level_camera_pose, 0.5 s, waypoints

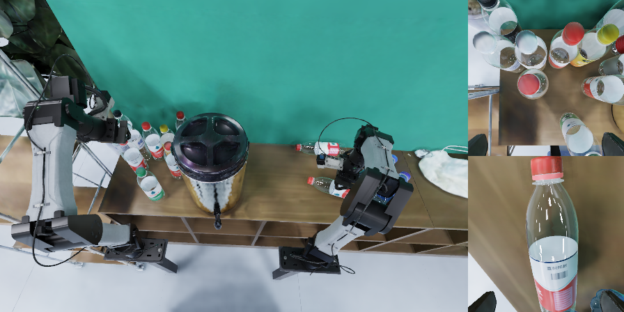R 424 754 386, 1 100 -1, 39 0 92, 84. L -367 561 433, 3 89 46, 100 -1 -4, 92. Camera 1155, 2 84 54, 100 -2 0
R606689347501600499539500592084 L408640358503589546600499496092

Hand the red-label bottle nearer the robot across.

R608709348503600497532502595083
